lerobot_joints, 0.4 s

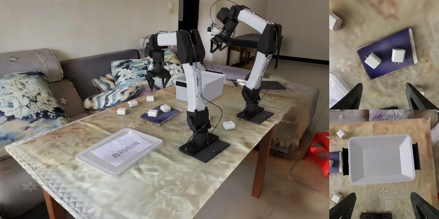R joints -12 76 98 -83 -6 -12, 274 -270 311, 48 0 -88, 3 -100 2, 92. L joints -14 104 96 -75 2 0, 351 135 159, 10 -6 -99, -25 -97 3, 72. Camera -533 988 553, 64 -66 -39, -71 -70 0
{"right_j1.pos": -11.9, "right_j2.pos": 76.3, "right_j3.pos": 98.0, "right_j4.pos": -83.4, "right_j5.pos": -5.5, "right_j6.pos": -11.9, "right_grip.pos": 100, "left_j1.pos": -14.4, "left_j2.pos": 104.4, "left_j3.pos": 96.3, "left_j4.pos": -75.3, "left_j5.pos": 1.8, "left_j6.pos": -0.4, "left_grip.pos": 78}

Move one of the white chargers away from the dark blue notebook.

{"right_j1.pos": -11.9, "right_j2.pos": 76.3, "right_j3.pos": 98.0, "right_j4.pos": -83.4, "right_j5.pos": -5.5, "right_j6.pos": -11.9, "right_grip.pos": 100, "left_j1.pos": -20.7, "left_j2.pos": 111.6, "left_j3.pos": 95.6, "left_j4.pos": -72.8, "left_j5.pos": 0.5, "left_j6.pos": -4.4, "left_grip.pos": 78}
